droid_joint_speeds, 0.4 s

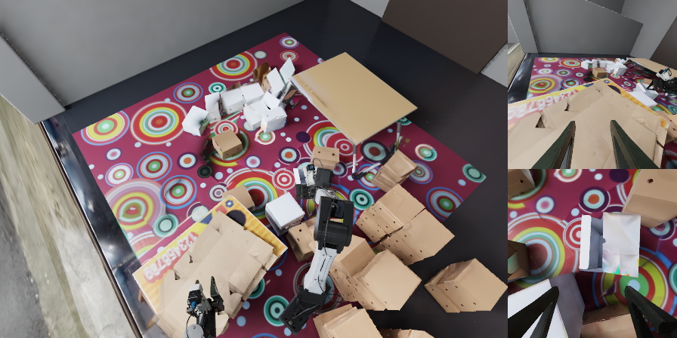R joints -58 120 67 -6 -12 -15, 281 -522 173, 44 -31 -84, -63 -78 -5, 92. L joints 5 58 8 34 43 2, 283 57 333, 77 -61 -20, -59 -79 16, 49. Camera 85 36 1260, 35 -37 -86, -72 -69 0

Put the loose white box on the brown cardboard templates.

[-0.02, 0.06, 0.07, 0.01, 0.05, 0.09, 0.00, 0.00, 0.00, 0.00, 0.00, 0.00, 0.00, 0.48]
